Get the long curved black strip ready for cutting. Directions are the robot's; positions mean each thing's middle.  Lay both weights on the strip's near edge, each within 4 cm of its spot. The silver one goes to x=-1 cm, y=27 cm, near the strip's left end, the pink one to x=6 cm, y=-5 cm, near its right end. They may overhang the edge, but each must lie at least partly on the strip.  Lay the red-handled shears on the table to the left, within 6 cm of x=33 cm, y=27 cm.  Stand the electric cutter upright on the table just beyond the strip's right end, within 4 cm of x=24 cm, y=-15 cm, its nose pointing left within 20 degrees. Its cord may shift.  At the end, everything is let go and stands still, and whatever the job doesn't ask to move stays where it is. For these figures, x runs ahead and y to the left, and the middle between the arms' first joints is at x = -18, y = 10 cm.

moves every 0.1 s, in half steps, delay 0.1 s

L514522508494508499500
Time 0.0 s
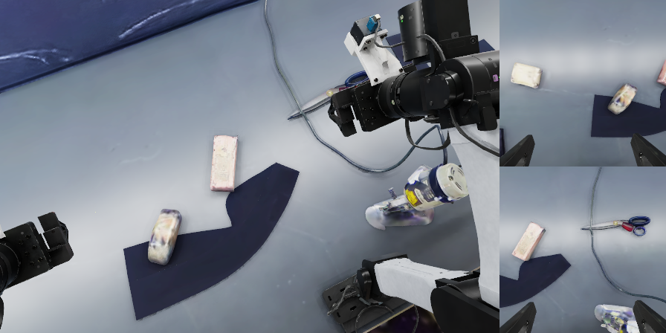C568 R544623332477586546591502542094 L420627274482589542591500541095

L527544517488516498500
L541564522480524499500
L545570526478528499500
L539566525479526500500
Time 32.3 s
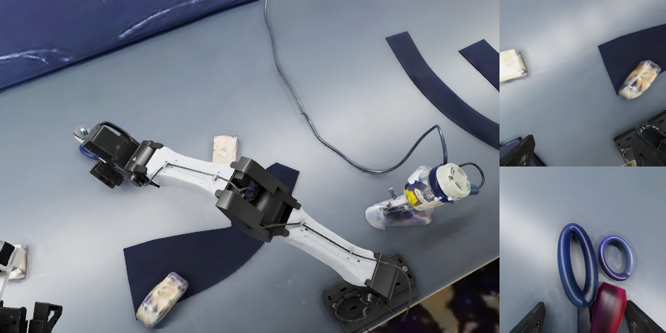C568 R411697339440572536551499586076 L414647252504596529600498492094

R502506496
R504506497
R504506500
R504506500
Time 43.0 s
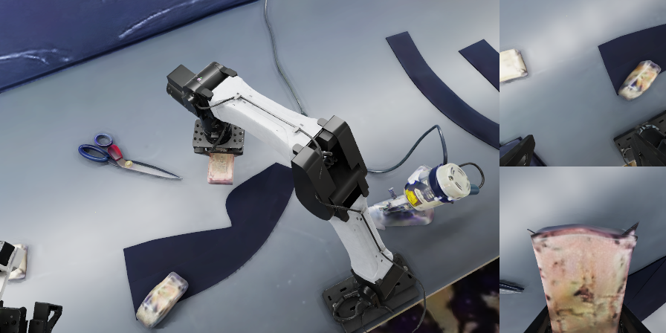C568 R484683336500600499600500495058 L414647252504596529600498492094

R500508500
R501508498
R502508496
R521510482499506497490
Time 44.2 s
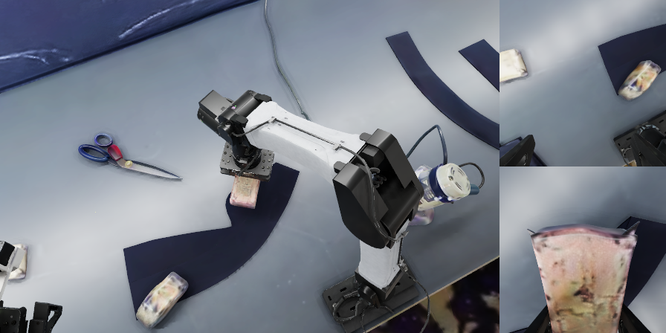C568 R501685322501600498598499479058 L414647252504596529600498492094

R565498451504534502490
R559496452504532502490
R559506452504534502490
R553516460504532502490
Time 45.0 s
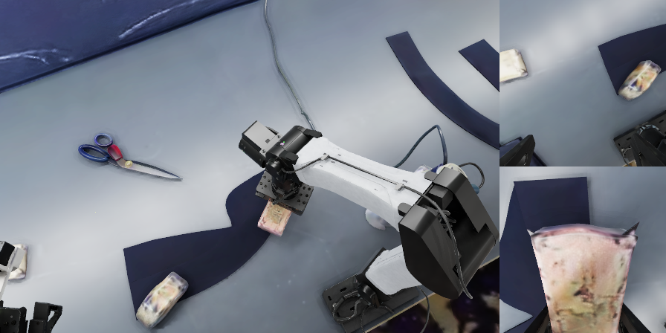C568 R519689308501600499589499455058 L414647252504596529600498492094

R504526497502506501490
R503522499
R500522500
R502524501
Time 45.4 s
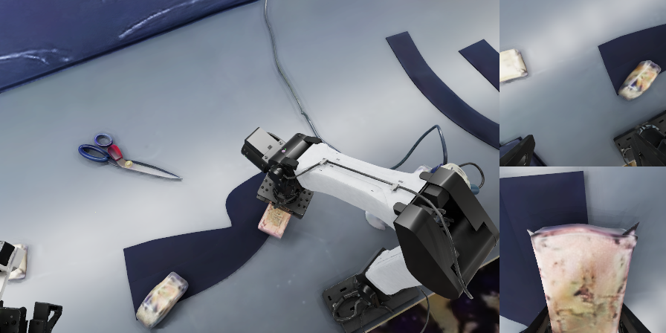C568 R519692308499600500589500454058 L414647252504596529600498492094

R503526499
R504528497
R505530496
R506530497497504496490
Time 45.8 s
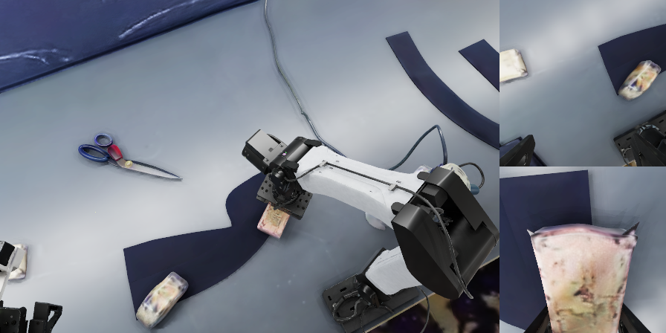C568 R519694308498600501589502454058 L414647252504596529600498492094

R505526496496504495528
R505522496496504495528
R505520496496504495525
R507520495495504493500
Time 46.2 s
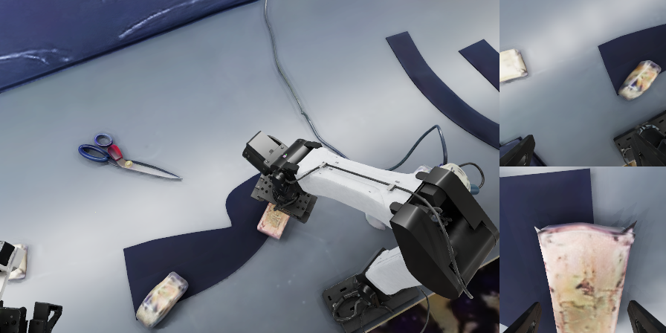C568 R518695308497600502589504454084 L414647252504596529600498492094

R508520493495504493500
R510520494495504493500
R510520494495502493500
R510518494495502493500
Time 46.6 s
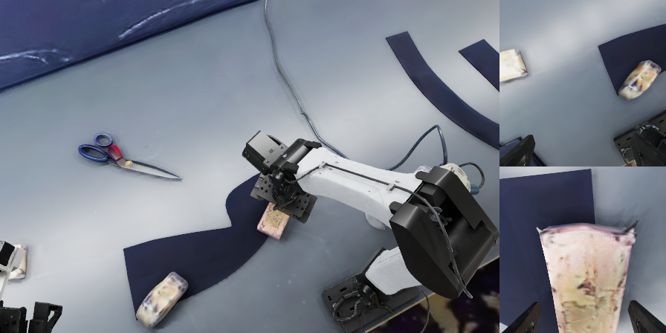C568 R518695309497600502588504453085 L414647252504596529600498492094

R508514493497502494500
R507508495
R506506497
R508504498
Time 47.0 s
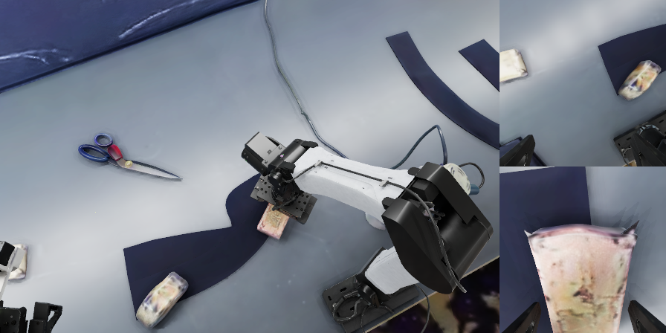C568 R519697308499600500588501452085 L414647252504596529600498492094

R506504497
R506504497
R505504498
R504502500
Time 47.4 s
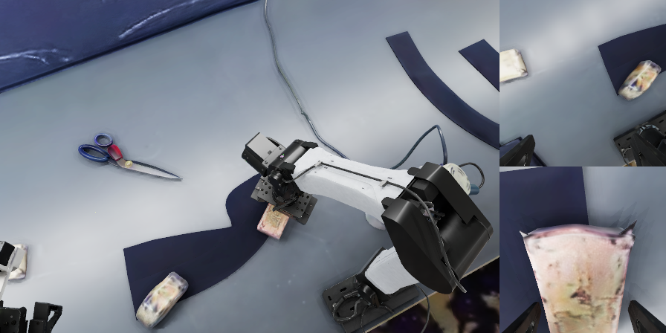C568 R519697308499600500588501452085 L414647252504596529600498492094

hold
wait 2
R500472500
R500446500
R503402504504502502500
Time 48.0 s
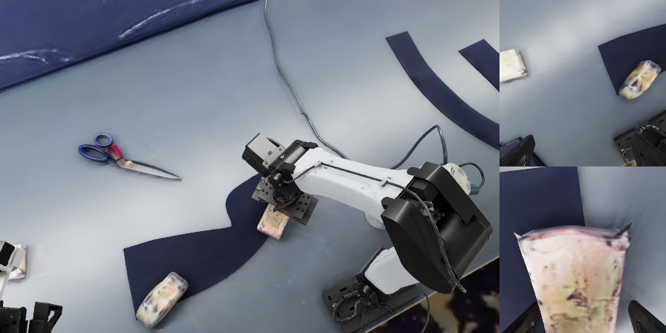C568 R520697308501600499588499452085 L414647252504596529600498492094

R504366509509506505500
R536360522512510504500
R573372530509514500500
R601392536507516495500
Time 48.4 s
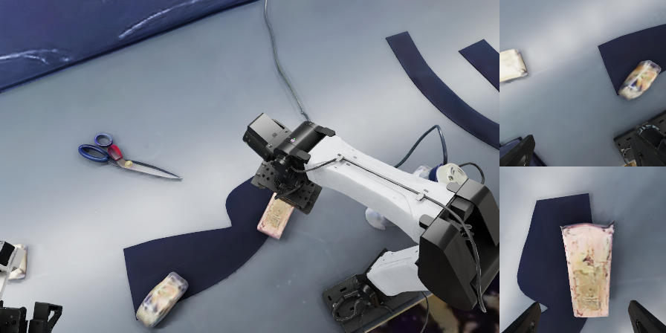C568 R520680312496600505586506449085 L414647252504596529600498492094

R605398538507510495500
R599398539510504498505
R596394542512502499505
R594394541512500499505
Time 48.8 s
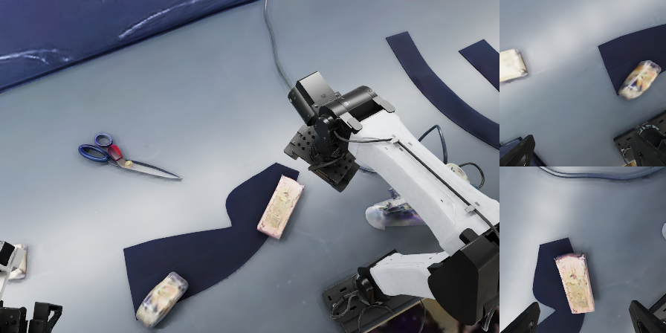C568 R537665321498599510578508438088 L414647252504596529600498492094

R592394540512500499500
R592398536512500499500
R594404532509500500500
R598414521513498500500
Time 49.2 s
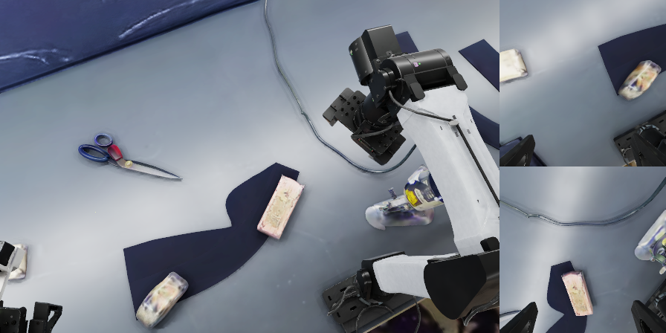C568 R553649330499598519572514432091 L414647252504596529600498492094

R601418511517498502500
R588432493519496503500
R575440483520494504500
R563446479521492502500
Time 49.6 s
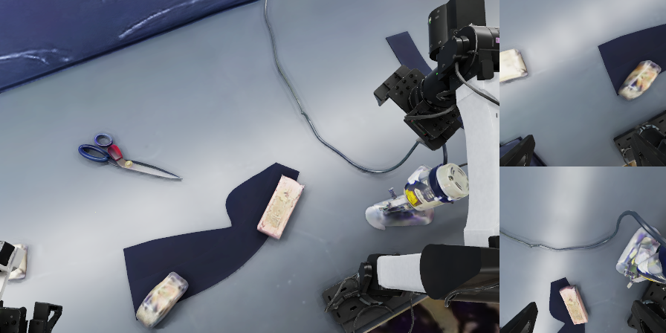C568 R573639332503597524566516427091 L414647252504596529600498492094

R533454486519490503500
R526464473519490503500
R529478459516494504500
R538486441515496506500
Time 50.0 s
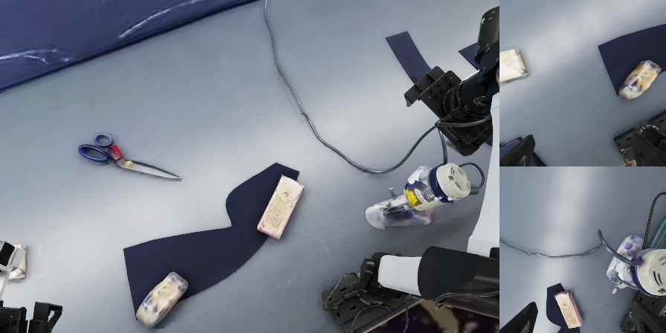C568 R582635329503596529565520427091 L414647252504596529600498492094

R536500433512498504500
R522510433511494506500
R512516436510492507500
R502508458511490506500
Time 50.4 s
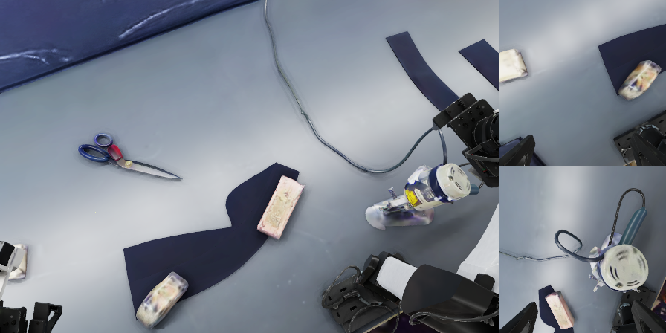C568 R591637316504595530559522422091 L414647252504596529600498492094

R500504466512490504500
R498504474512488502500
R498504474514490503500
R498500478515492501500
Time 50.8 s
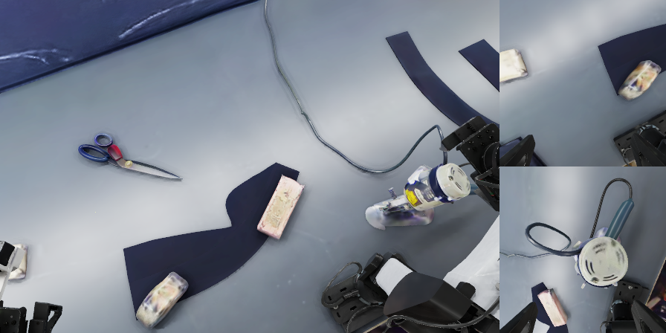C568 R594641308502595530557523422091 L414647252504596529600498492094

R495496488515490501500
R492494494513490500500
R493494496513490500500
R493496496513490500500
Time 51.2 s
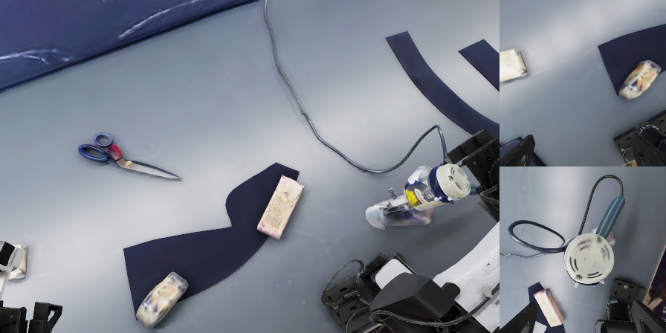C568 R595642304502595532557525421091 L414647252504596529600498492094

R494494494513492500500
R495494497513492500500
R492492502513492500500
R487490507512490499500
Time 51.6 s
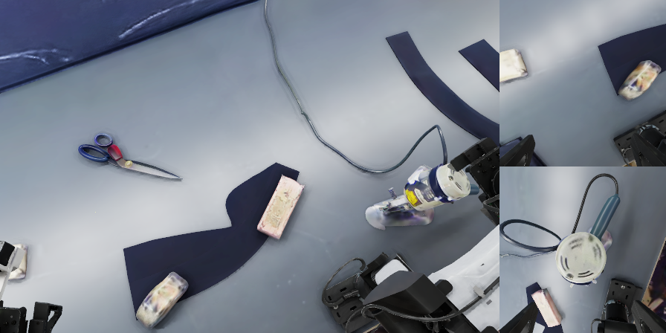C568 R597643302502595532556526421091 L414647252504596529600498492094

R487488511512490499500
R487488511512492499500
R488488510512494499500
R488488510512494499500
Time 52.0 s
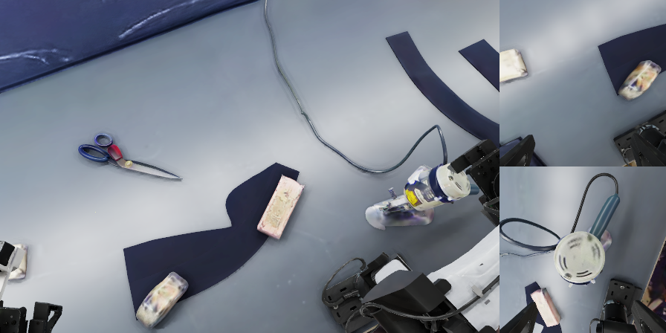C568 R596643301502594533557526422091 L414647252504596529600498492094

R491490509509494500500
R494494508506496501500
R499498506
hold
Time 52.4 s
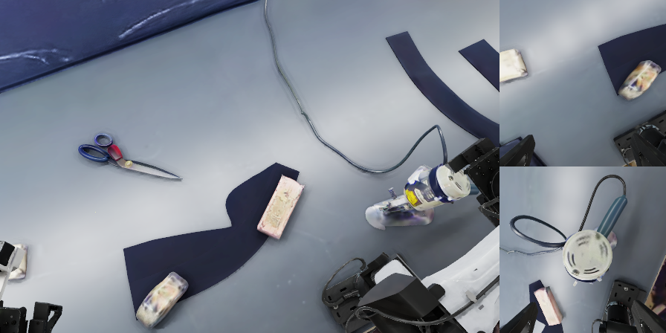C568 R595642302501593537559529425091 L414647252504596529600498492094

hold
hold
hold
R513512505493500505500
R522526510484500512500
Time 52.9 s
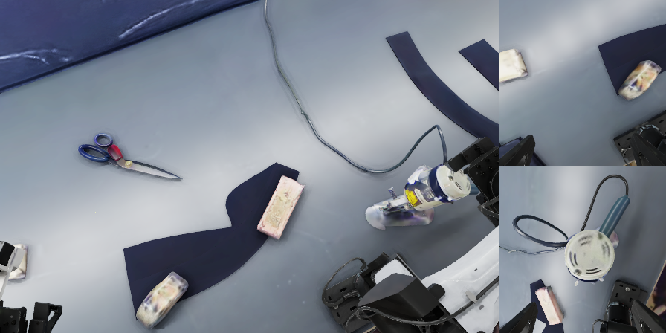C568 R595642303500593537559530425091 L414647252504596529600498492094

R520550518485500510500
R516568522488502505500
R508554515495502497500
R507552517497504494500
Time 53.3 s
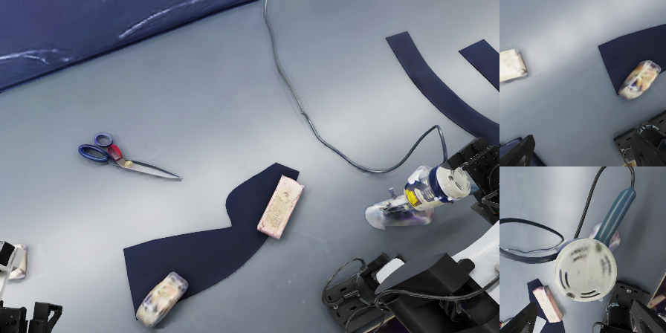C568 R596651305492595530558530424091 L414647252504596529600498492094

R513548518500506491500
R511552517499506493500
R511538513499506493500
R513528514500506491500
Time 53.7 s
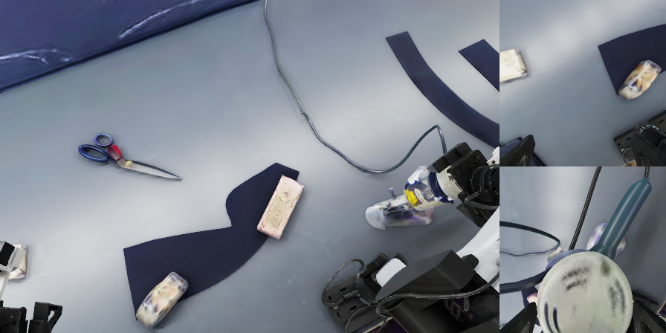C568 R596660308491595529558529424091 L414647252504596529600498492094

R511524513499506493500
R509526509498504495500
R508522506498504495500
R507520504498504495500
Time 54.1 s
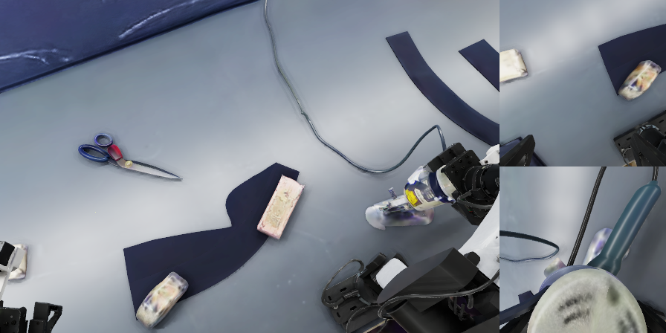C568 R596664310492595531558529424091 L414647252504596529600498492094

R507520504497504496500
R505520503497504496500
R504520505496504495500
R505518503496504495500
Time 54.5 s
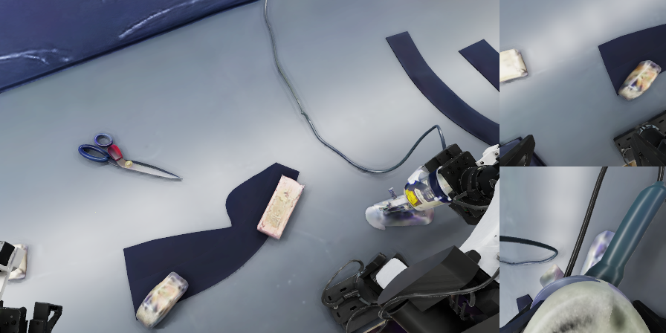C568 R596666311493595531558529424091 L414647252504596529600498492094

R506512501496504495500
R508508498497506496500
R506506497496506498500
R503506495495504497500
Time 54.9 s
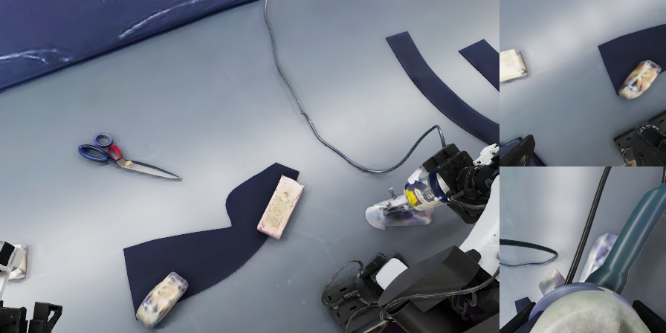C568 R597667311494595531558529424091 L414647252504596529600498492094

R503506495495504497500
R503504495496504498500
R502504496
hold
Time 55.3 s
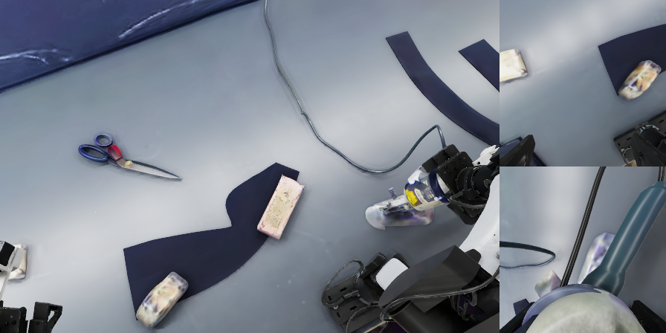C568 R597668311495595530557528423091 L414647252504596529600498492094

hold
R500500500500500500460
R500498500500500500460
R503500495496500498460
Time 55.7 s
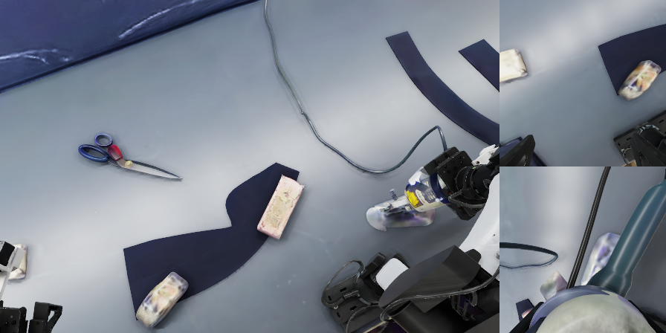C568 R596668312494595531557529423076 L414647252504596529600498492094

R503500495496500498460
R503500495496500498460
R503486495
R503470495
R505450496
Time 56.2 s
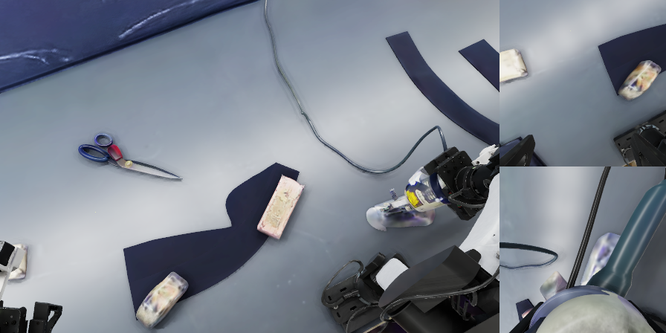C568 R596668312494595531557529423076 L414647252504596529600498492094

R505430498
R504412502
R500396513514498496490
R502404526522498493490
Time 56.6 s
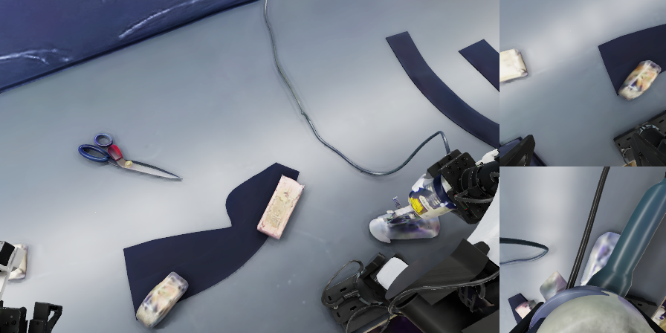C568 R597666307493598519555520419076 L414647252504596529600498492094

R504422531526498494490
R502442530523498494490
R499448527522498496490
R500448530522498496490
